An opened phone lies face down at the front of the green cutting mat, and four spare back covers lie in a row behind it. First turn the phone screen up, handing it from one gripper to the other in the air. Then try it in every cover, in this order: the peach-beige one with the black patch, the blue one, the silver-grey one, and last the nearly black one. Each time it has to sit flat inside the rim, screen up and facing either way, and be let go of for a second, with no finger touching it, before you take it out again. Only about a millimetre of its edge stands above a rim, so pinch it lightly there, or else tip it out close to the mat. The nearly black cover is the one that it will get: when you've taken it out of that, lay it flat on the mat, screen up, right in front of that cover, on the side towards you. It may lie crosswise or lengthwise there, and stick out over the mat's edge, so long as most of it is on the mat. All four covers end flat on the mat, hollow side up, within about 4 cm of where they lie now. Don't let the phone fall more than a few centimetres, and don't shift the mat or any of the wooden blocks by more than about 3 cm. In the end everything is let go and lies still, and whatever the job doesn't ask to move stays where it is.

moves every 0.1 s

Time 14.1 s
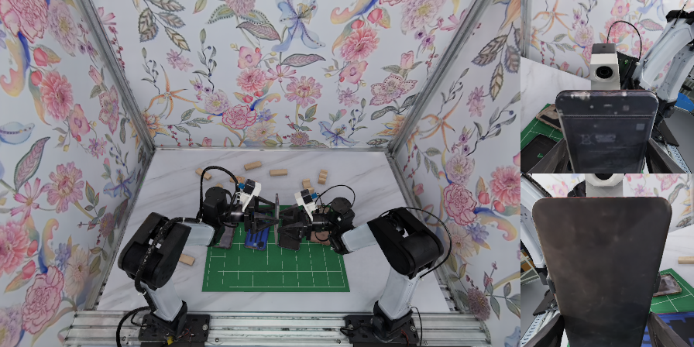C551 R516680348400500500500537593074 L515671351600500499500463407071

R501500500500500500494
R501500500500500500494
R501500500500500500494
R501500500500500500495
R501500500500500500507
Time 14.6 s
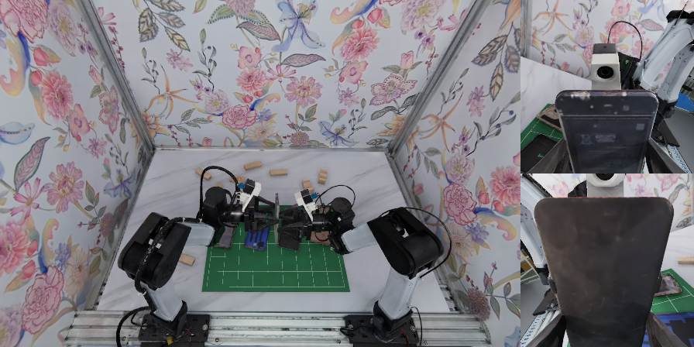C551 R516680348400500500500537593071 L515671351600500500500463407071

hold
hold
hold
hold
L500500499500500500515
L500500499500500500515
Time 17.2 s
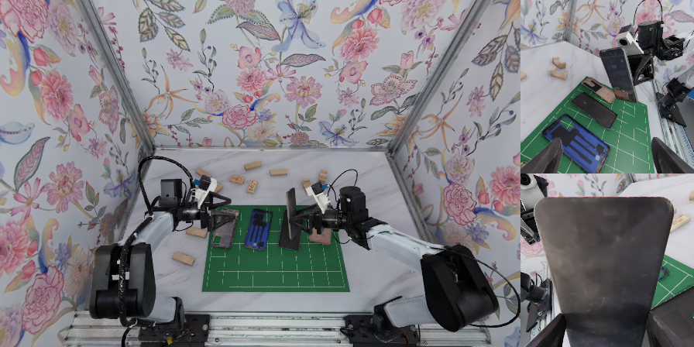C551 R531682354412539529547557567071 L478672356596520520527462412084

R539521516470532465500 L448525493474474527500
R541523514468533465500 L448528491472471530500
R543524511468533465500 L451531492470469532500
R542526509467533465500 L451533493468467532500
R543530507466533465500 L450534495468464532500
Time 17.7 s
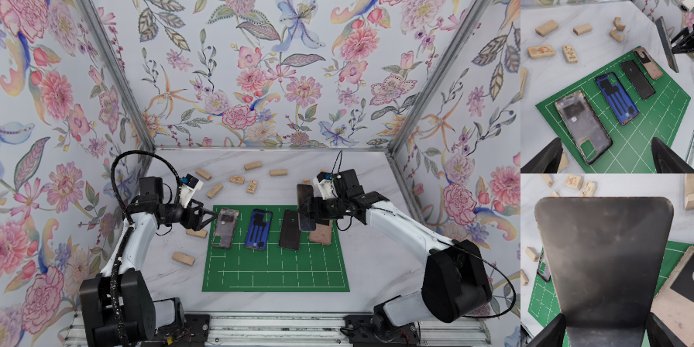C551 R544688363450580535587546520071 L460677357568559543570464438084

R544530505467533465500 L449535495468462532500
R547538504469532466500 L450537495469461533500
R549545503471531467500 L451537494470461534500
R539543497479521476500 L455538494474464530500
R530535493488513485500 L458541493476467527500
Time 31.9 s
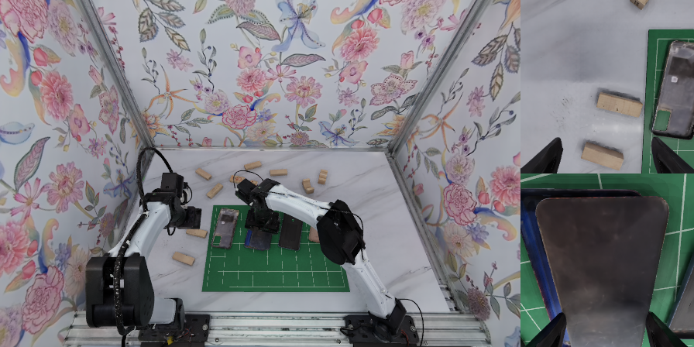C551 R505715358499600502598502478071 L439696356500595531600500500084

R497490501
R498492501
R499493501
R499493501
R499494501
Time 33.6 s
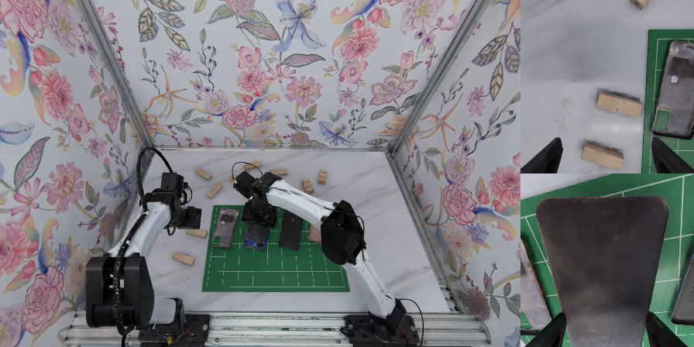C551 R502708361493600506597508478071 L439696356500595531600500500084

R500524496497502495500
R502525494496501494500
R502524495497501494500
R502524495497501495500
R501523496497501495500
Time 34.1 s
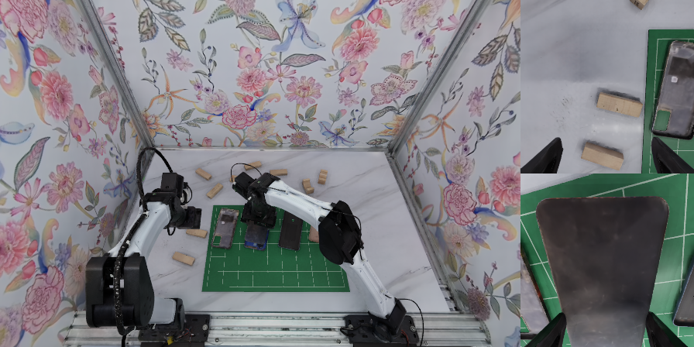C551 R501709360494600505597507477071 L439696356500595531600500500084

R501519497498501496500
R501513498499501497500
R501504501
R500498502
R500498502
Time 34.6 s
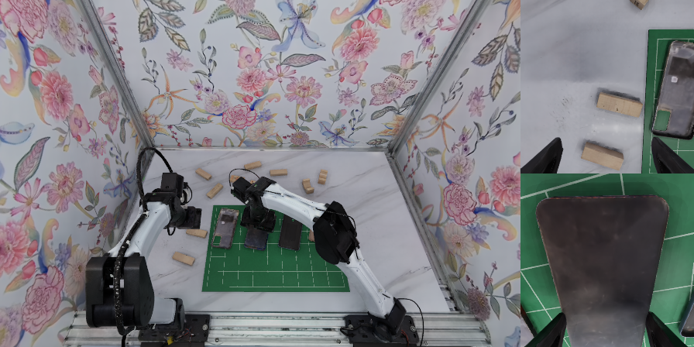C551 R501714359498600503597502476071 L439696356500595531600500500084

R500498501
R500498501
R500498501
R499498501
hold
R500498501
hold
R500502500
R500505499499500500500
R500507498
R500508498
R500507498
R501507497
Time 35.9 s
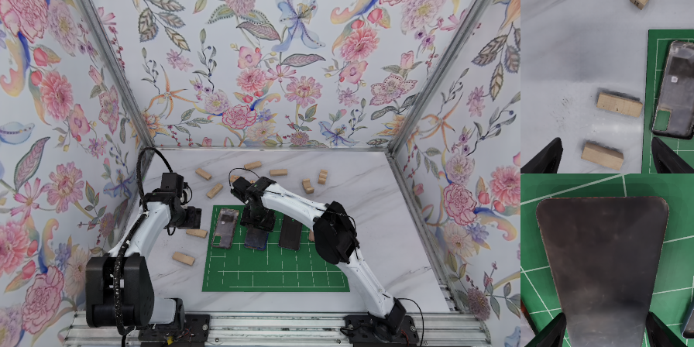C551 R501714360498600504597503476071 L439696356500595531600500500084

R502507497
R502508497
R502507497
R502507497
R502505497
R501504498
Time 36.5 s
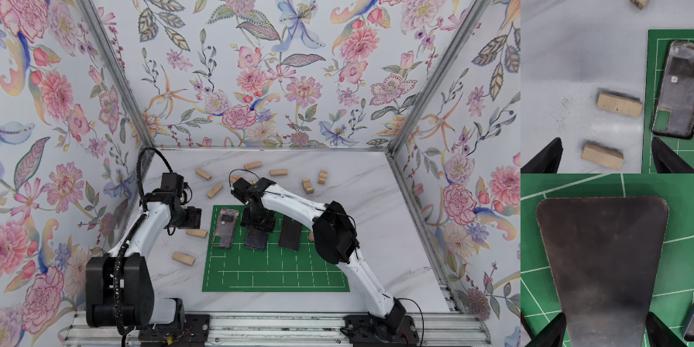C551 R501715359498600503597503476071 L439696356500595531600500500084

R500503498
R500502499
R500502499
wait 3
R500501499499500499514
R500501499499500499505
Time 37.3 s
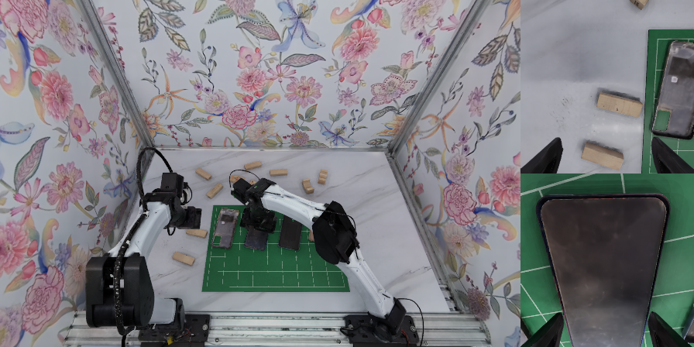C551 R502716359498600502597502476078 L439696356500595531600500500084

hold
hold
R499497500
R500497500
hold
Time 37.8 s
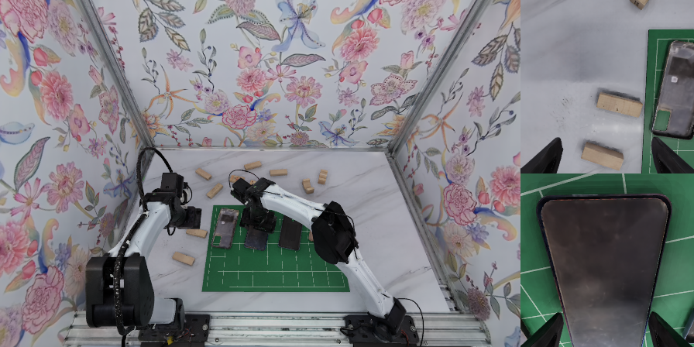C551 R501716359499600502597502476076 L439696356500595531600500500084

hold
hold
R498489501502500502500
R496478503504500505500
R495469504505500507500
R493459505507500508500
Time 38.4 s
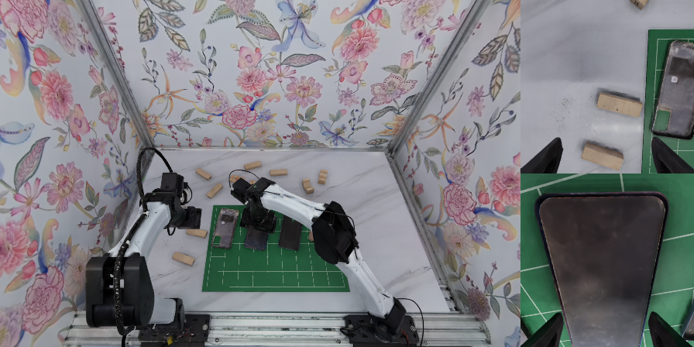C551 R502716359499600502597502476076 L439696356500595531600500500084

R499445509509499510510 L504501502499501500495
R504435513511499512510 L508502504498501499495
R523429520513498512506 L521505510496503498492
R541429525514497511500 L532508515493504498494
R568450533512496505500 L551506519492505497500
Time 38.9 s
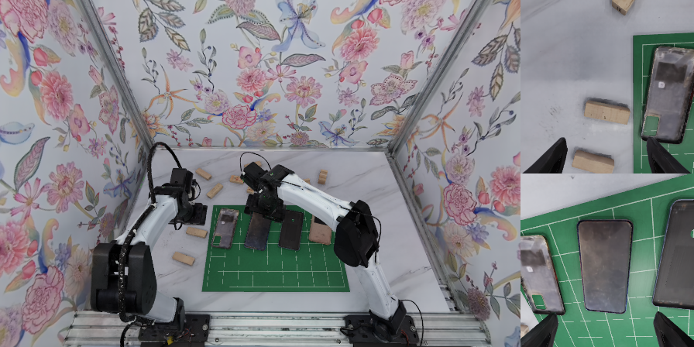C551 R508695363488599512596515478086 L446697361503596528600499495075

R582470538511494501500 L563503520492505497500
R589488531509491498500 L573501515493505496500
R590496523509489497500 L576501509493504496500
R587496513510488497500 L579505500492503497500
R584492508512487497500 L581507494492503498500
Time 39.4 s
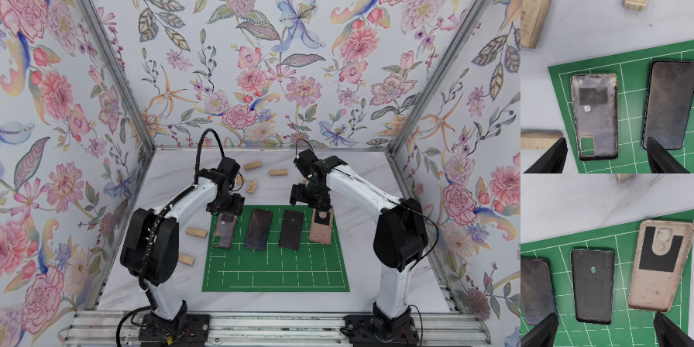C551 R547693369492599514598510481086 L479697369510597522598494482075

R581492500513487497500 L575508487492502498500
R579496495512487496500 L567508483492501499500
R576501486512487495500 L544526481488499503500
R573504481511487494500 L526544482485498507500
R563506478511487493500 L506551482484497510500
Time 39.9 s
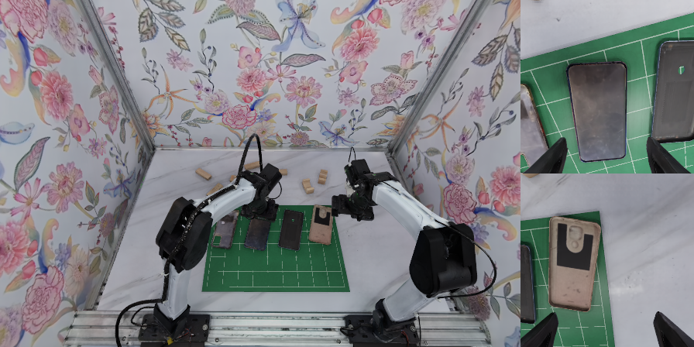C551 R580696360497598519599506489086 L504705365510599512597493476075

R554506479511488493500 L495546483485497510500
R537501487511489494500 L493524489491497506500
R526497493511491495500 L495508493495498503500
R514493502510493497500 L496501494497498502500
R508494505509495498500 L496501494497499502500
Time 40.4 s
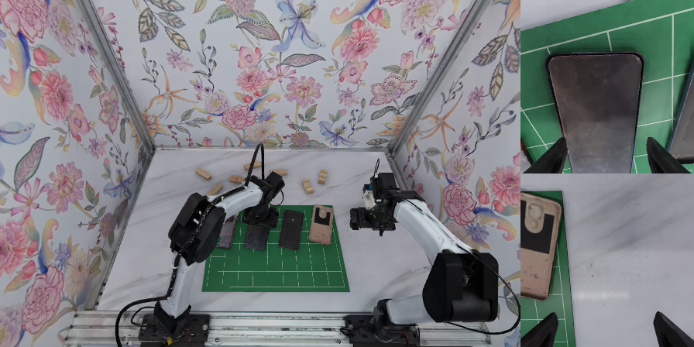C551 R592697353499597525600501498086 L504713363505600505597496478075

R504495506507497498500 L495502493497499502500
R503497505506498499500 L495502493497499502500
R503497504505499499500 L496502493497499502500
R503497503505499499500 L496502494497499502500
R503497503505499499500 L497501496
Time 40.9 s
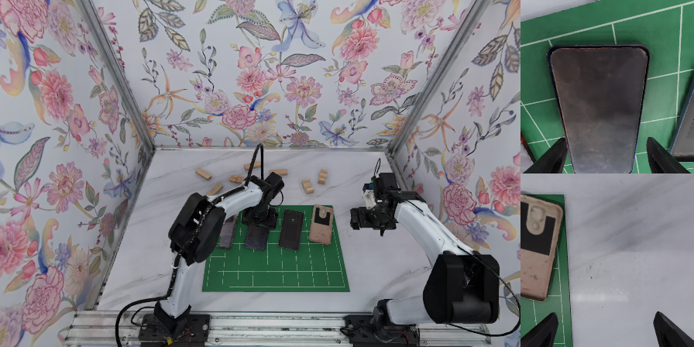C551 R592696354500596527600501500086 L503714362504600503598497479075

R503498503504499499500 L498501498
R502498503503500499500
R502500502
R501500501
hold
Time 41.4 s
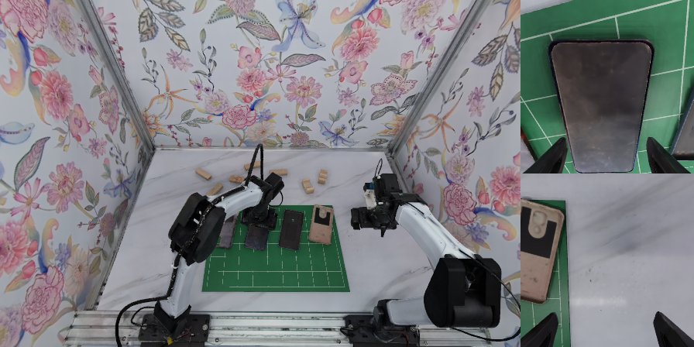C551 R593696355500595530600500500086 L502714362503600502598498479075

hold
hold
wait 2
L499502501
L497505502
L495506503
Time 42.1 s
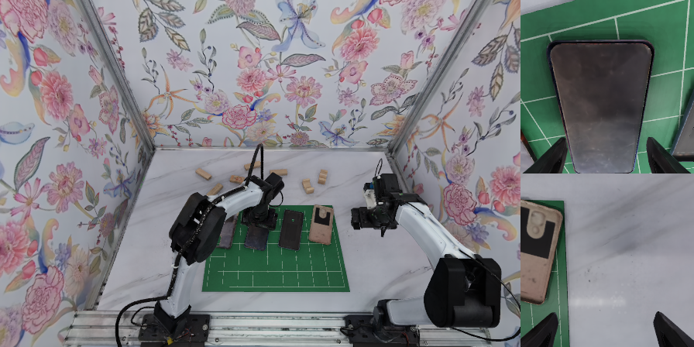C551 R593696355500595530600500500086 L502714362503600502598498479075

L496506503
L496505502
L496504501
L496504501
L496504500
L496504500
L496504500
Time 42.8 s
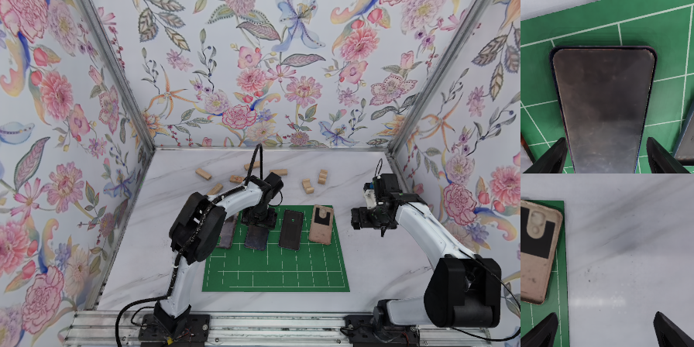C551 R593696355500595530600500500086 L502715363503600503598497480075

L497503499
L498502499
hold
hold
hold
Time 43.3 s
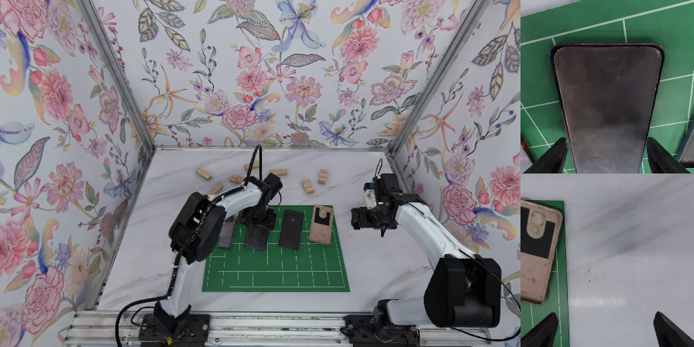C551 R593696355500595530600500500086 L501715362503600502598498480075

hold
L500502499499500501500
L500505498498500501500
L501508497497500502500
L501509496497499502500
L501507497
L501506497
L501506497
L501506497
L501506497
L501505497
L500505498
L500505498
L500505498
L500505498498500501495
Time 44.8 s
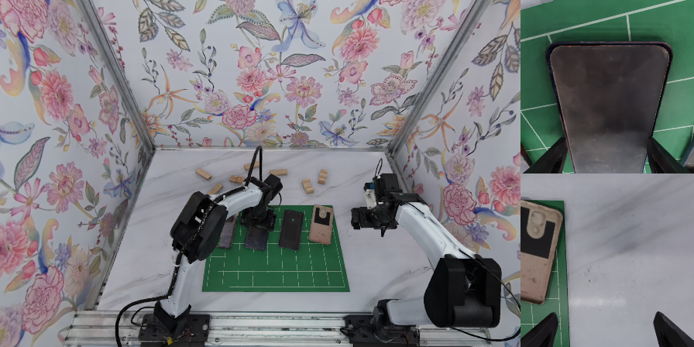C551 R593696355500595530600500500086 L501717362502600501598499480075

L500505498498499501495
L500505498498500501494
L502505498498500501494
L501505498499500501495
L501505498499500501495
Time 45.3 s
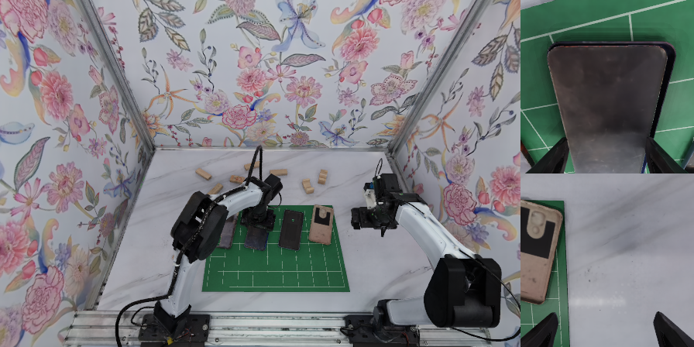C551 R593696355500595530600500500086 L501717362501600501598499480072

L501505498499499501507
L501505498
L501505498
L500505499
L500505498
L500505499
L501505498
L501505498
L501505498499499500514
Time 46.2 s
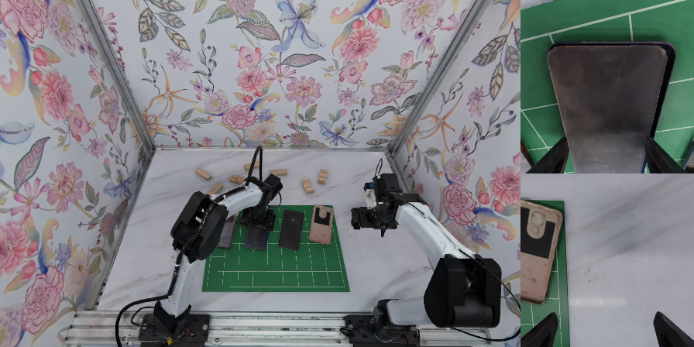C551 R593696355500595530600500500086 L501717362501600501598499480074

L500505498
L500505498499499500496
L500501499500500500494
L499501499500500501495
L498500499
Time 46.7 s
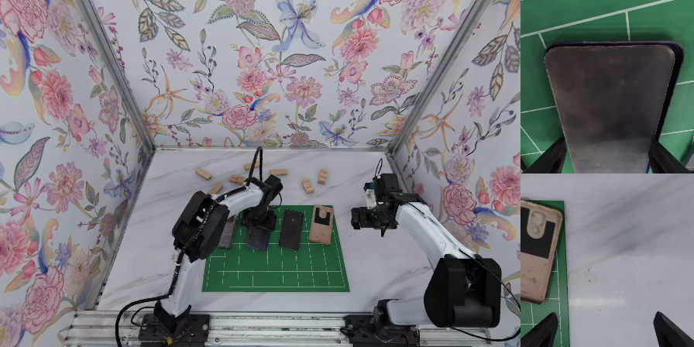C551 R593696355500595530600500500086 L502718362502600499598498481076

L498500499
L497500499
L497500499
L497500499
L498500499
L498500499
L497500499
L498500499
L498500499
L498500499
L498500499
L498500499
L498500499
L498500499
L498500499
L498500499
L498500500
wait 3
L499500499499500500508
L499500499499500500508
L500500499499500500505
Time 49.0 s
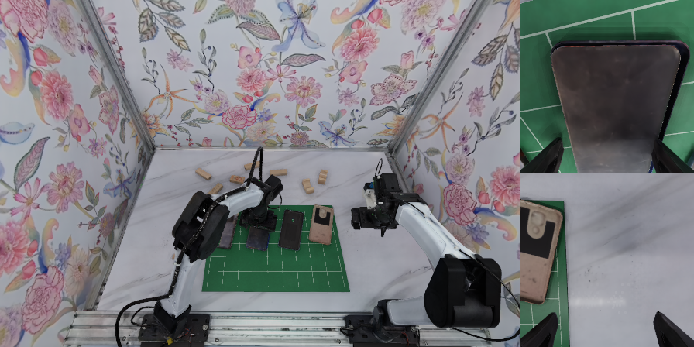C551 R593696355500595530600500500086 L501718362500600500598500481082

L502500498
L502500498
L502501498
L502500499
L502501499
L502500499
L502500498
L502500498
L502500498
L502501498
L502501499
L505483502503500496500
L509466505507500493500
L509467505507500493500
L510469507507500492500
L514475509506500491500
